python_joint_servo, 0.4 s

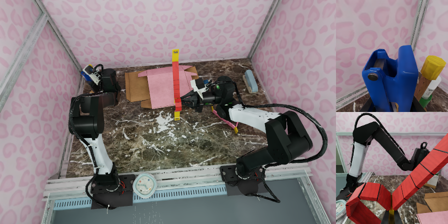R joints 22 81 41 40 -68 -1, 259 -28 258, -1 100 0, 100 1 -1, 5. L joints -3 113 65 34 -56 -17, 503 413 171, 59 80 -15, 81 -58 9, 39. Camera -164 39 869, 52 -2 -85, -8 -100 -3
right.servo_j([0.389, 1.422, 0.710, 0.691, -1.190, -0.019])
right.gripper.move(0.005)
left.servo_j([-0.050, 1.977, 1.136, 0.587, -0.974, -0.301])
left.gripper.move(0.039)

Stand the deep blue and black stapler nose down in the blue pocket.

right.servo_j([0.393, 1.422, 0.714, 0.692, -1.185, -0.019])
right.gripper.move(0.000)
left.servo_j([-0.064, 2.057, 1.109, 0.689, -0.991, -0.265])
left.gripper.move(0.000)
